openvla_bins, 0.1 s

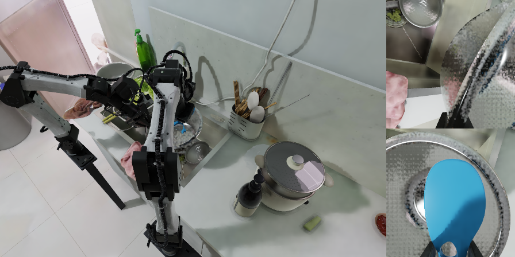R -41 -37 759, 14 38 92, 90 35 -27, 32. L -177 -13 857, 67 57 48, 71 -29 -65, 13. Camera 812, -1 -63 -77

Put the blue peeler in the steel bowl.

121 133 136 127 127 127 72 128 128 128 128 128 128 0
